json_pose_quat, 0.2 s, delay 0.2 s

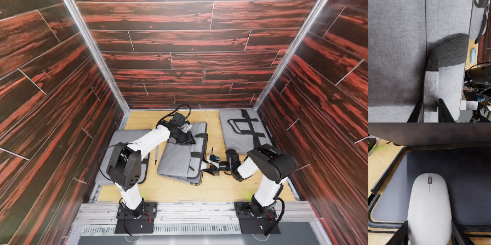R 224 -70 23, 15 92 -37, 98 -19 -6, 55. L 322 11 147, 1 -66 -75, -20 -74 65, 18. Camera -46 59 801, 63 0 -78, -1 -100 -1
{"right": {"position": [0.224, -0.070, 0.023], "rotation": [0.375, -0.650, -0.514, -0.416], "gripper": 0.055}, "left": {"position": [0.322, 0.011, 0.147], "rotation": [0.351, 0.931, -0.092, 0.043], "gripper": 0.018}}

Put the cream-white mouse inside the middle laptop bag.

{"right": {"position": [0.248, -0.036, 0.029], "rotation": [0.361, -0.640, -0.507, -0.450], "gripper": 0.050}, "left": {"rotation": [0.351, 0.931, -0.093, 0.043], "gripper": 0.000}}
